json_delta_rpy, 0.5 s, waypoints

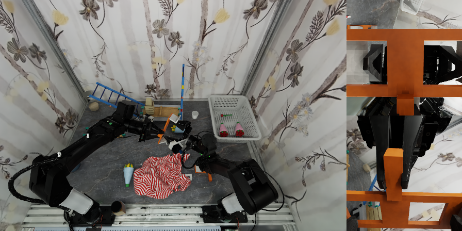R 310 -56 255, 48 86 16, 31 -34 89, 94. L 277 -13 273, -8 -94 -34, 34 -35 88, 14. Camera -123 -67 891, 63 0 -77, -1 -100 0

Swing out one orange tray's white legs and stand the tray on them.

{"right": {"position": {"x": -5.3, "y": -1.9, "z": -5.0}, "rotation": {"roll": -0.1, "pitch": 1.3, "yaw": 0.1}, "grip": 1.00}, "left": {"position": {"x": -2.0, "y": -0.3, "z": 4.5}, "rotation": {"roll": -0.6, "pitch": -0.1, "yaw": -0.9}, "grip": 0.00}}
